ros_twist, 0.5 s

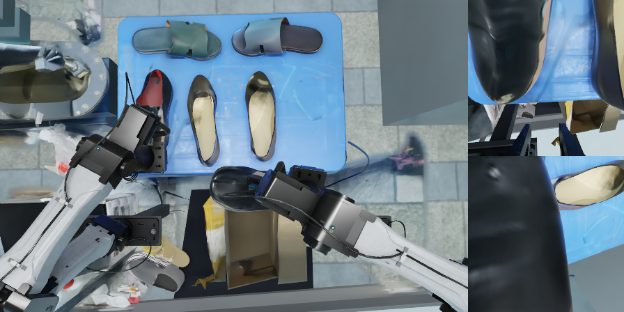R 140 -136 168, 28 -3 -96, 95 -15 28, 8. L 192 195 101, 3 -10 -99, 3 -99 10, 30. Camera 157 -5 858, 5 1 -100, 0 -100 -1

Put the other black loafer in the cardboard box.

right_twist: {linear: {x: -0.090, y: 0.068, z: -0.145}, angular: {x: -0.02, y: 0.02, z: 1.14}}
right_gripper: {position: 0.000}
left_twist: {linear: {x: 0.237, y: 0.017, z: 0.053}, angular: {x: -0.10, y: 0.03, z: -0.06}}
left_gripper: {position: 0.046}
